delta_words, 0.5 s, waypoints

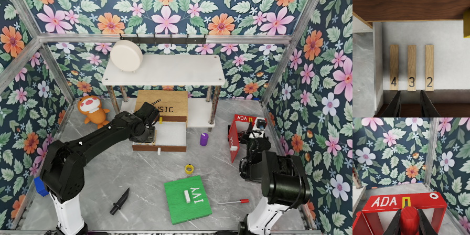R 352 718 561, 23 2 97, 97 0 -23, 23. L -132 754 520, 1 91 42, 100 1 -4, 28. Camera 883, 1 76 65, 100 -1 0

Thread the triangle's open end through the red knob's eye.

R left 3 up 7 away 12 tipaway 2 close 10 L open 1
